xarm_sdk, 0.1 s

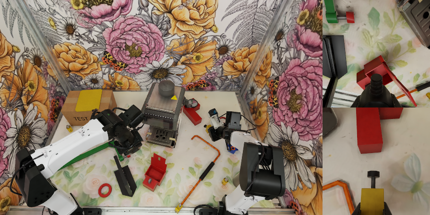R 392 -304 78, 62 25 -74, 40 -91 2, 22. L 226 67 183, 10 -19 -98, 51 -83 21, 33. Camera -124 -52 883, 64 1 -77, 1 -100 -1
right.set_servo_cartesian([391.7, -304.3, 77.9, 178.3, -41.8, 25.0])
right.set_gripper_position(196)
left.set_servo_cartesian([226.5, 67.4, 183.5, 167.7, 0.9, 31.3])
left.set_gripper_position(294)

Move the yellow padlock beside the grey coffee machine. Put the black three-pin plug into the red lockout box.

right.set_servo_cartesian([387.6, -284.5, 105.9, 175.6, -48.1, 30.2])
right.set_gripper_position(137)
left.set_servo_cartesian([206.1, 52.1, 187.5, 166.0, 1.2, 37.0])
left.set_gripper_position(238)
